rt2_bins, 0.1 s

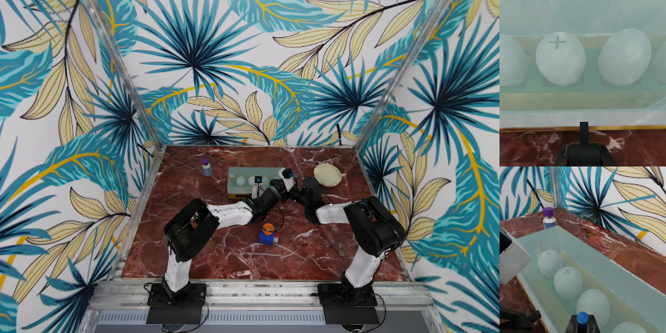R 406 -57 135, 65 73 -21, 75 -67 -1, 7. L 371 13 69, 76 -1 -65, -1 -100 0, 20. Camera -106 55 889, 62 -1 -78, 0 -100 1

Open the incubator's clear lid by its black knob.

0 128 128 136 128 128 128 246 127 129 126 128 130 128 209
